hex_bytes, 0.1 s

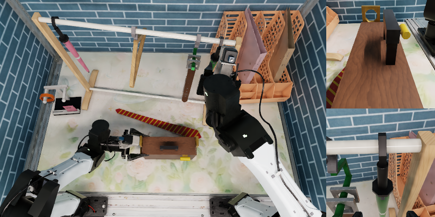R 157 495 333, 15 28 95, 99 1 -16, 38. L -63 780 168, 98 18 -3, -3 2 -100, 68. Camera 922, 0 92 38, 100 0 0

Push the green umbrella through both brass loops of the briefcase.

82F80788D80D81980B96E7EE8148018097F4802B1D
